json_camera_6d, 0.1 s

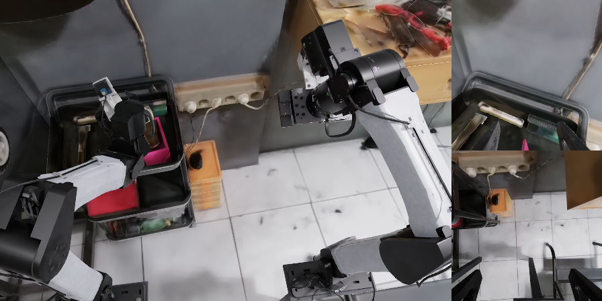R 165 -79 684, -8 7 99, 99 -12 9, 94. L -276 -125 829, -45 -65 62, 87 -47 14, 62. Camera 848, 2 -52 -85
{"right": {"position": [0.165, -0.079, 0.684], "rotation": [-0.124, -0.990, 0.065, 0.989, -0.118, 0.090], "gripper": 0.094}, "left": {"position": [-0.276, -0.125, 0.829], "rotation": [-0.199, -0.600, -0.775, 0.873, -0.468, 0.138], "gripper": 0.062}}

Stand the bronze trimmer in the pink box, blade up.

{"right": {"position": [0.165, -0.079, 0.684], "rotation": [-0.123, -0.990, 0.064, 0.989, -0.117, 0.089], "gripper": 0.095}, "left": {"position": [-0.298, -0.138, 0.821], "rotation": [-0.401, -0.633, -0.662, 0.834, -0.552, 0.023], "gripper": 0.060}}
